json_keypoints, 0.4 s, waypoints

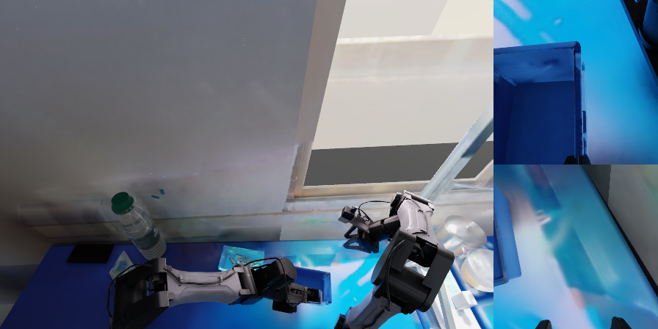R 261 -377 144, 15 59 -79, 89 -43 -15, 38. L 113 -204 88, 1 -72 -69, -95 21 -22, 3. Camera -109 -50 892, 70 0 -71, -3 -100 -2
{"right": {"points": [243.1, -448.2, 239.5, 234.9, -364.9, 148.7, 286.8, -389.6, 140.0]}, "left": {"points": [112.4, -117.5, 171.3, 102.6, -201.4, 85.4, 124.1, -206.1, 90.5]}}

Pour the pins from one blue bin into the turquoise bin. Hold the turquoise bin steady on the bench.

{"right": {"points": [242.9, -447.9, 239.7, 234.7, -364.6, 148.8, 287.1, -389.8, 140.0]}, "left": {"points": [129.0, -127.7, 153.6, 90.8, -203.5, 65.7, 135.2, -214.4, 67.7]}}
